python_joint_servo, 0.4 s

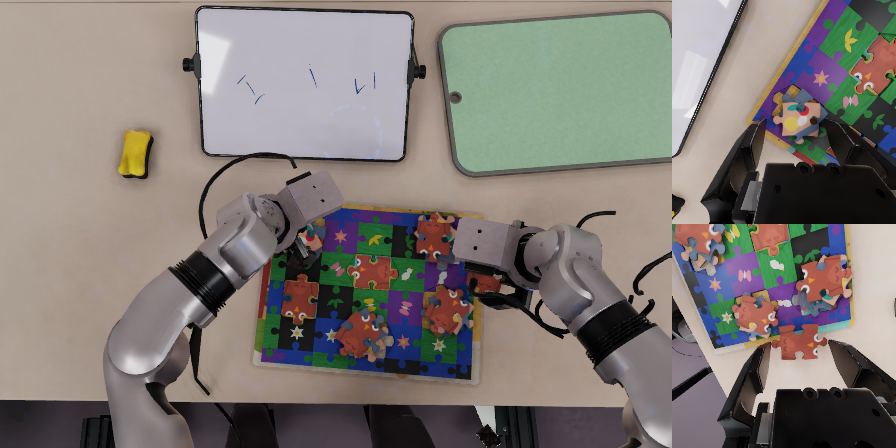R joints -80 -73 79 2 36 37 57, 288 -194 47, 6 29 -96, 96 -28 -2, 67. L joints -84 35 -70 26 -44 61 -40, 348 54 26, 14 -26 -95, -88 -47 0, 69. Camera 151 -1 859, 24 0 -97, -2 -100 -1
right.servo_j([-1.388, -1.278, 1.375, 0.035, 0.634, 0.637, 1.001])
right.gripper.move(0.067)
left.servo_j([-1.462, 0.616, -1.222, 0.448, -0.762, 1.061, -0.692])
left.gripper.move(0.069)

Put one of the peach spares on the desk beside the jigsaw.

right.gripper.move(0.061)
left.servo_j([-1.453, 0.615, -1.222, 0.448, -0.762, 1.062, -0.687])
left.gripper.move(0.068)
